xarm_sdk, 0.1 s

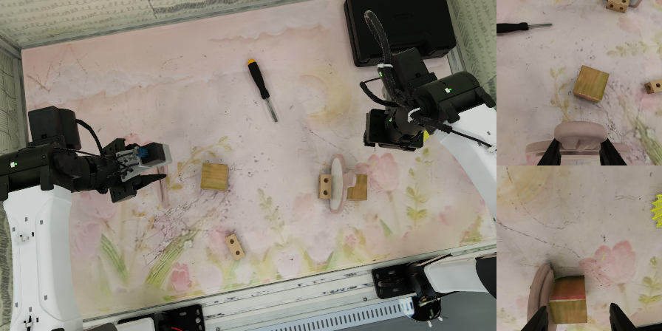R 321 -245 136, -1 1 -100, -31 -95 -1, 50. L 337 215 190, 4 -66 -75, -100 -8 1, 32. Camera 216 59 832, 14 -3 -99, -19 -98 0
right.set_servo_cartesian([321.1, -244.6, 135.7, -179.5, 1.0, -17.8])
right.set_gripper_position(465)
left.set_servo_cartesian([337.5, 214.5, 190.1, 179.3, -41.3, -85.2])
left.set_gripper_position(300)

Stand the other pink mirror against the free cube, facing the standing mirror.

right.set_servo_cartesian([333.4, -281.1, 133.7, -179.9, -4.1, -31.3])
right.set_gripper_position(461)
left.set_servo_cartesian([322.6, 171.6, 231.6, 180.0, -54.3, -88.6])
left.set_gripper_position(0)
